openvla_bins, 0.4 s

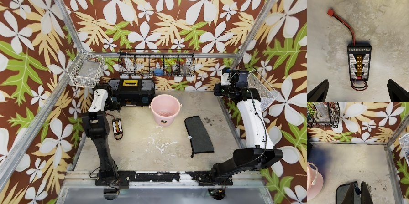R 384 -84 756, 1 -21 98, 100 0 -1, 8. L -302 82 923, 0 65 76, 95 -23 19, 89. Camera 894, 0 -63 -78

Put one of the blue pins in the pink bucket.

94 135 132 116 118 110 8 128 128 128 128 128 128 243
